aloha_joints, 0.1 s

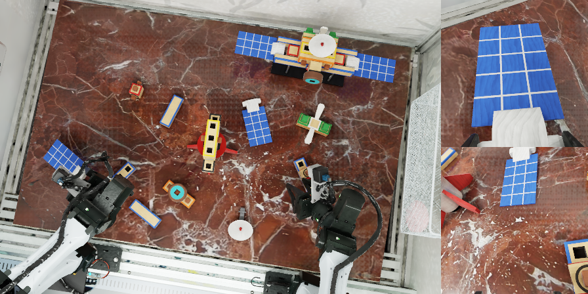R joints -11 62 27 -16 -41 -15, 274 -246 108, 60 55 -58, 44 -83 -33, 47. L joints -30 60 26 -43 -51 -86, 209 334 90, 51 60 -61, 83 -52 19, 55. Camera 126 -62 1361, 17 3 -98, 15 -99 0
[-0.520, 1.042, 0.461, -0.753, -0.886, -1.494, 0.58, -0.200, 1.090, 0.470, -0.276, -0.714, -0.263, 0.50]

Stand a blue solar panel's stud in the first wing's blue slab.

[-0.775, 0.839, 0.596, -1.058, -0.634, -1.452, 0.15, 0.020, 1.131, 0.714, -0.659, -0.594, 0.201, 0.45]
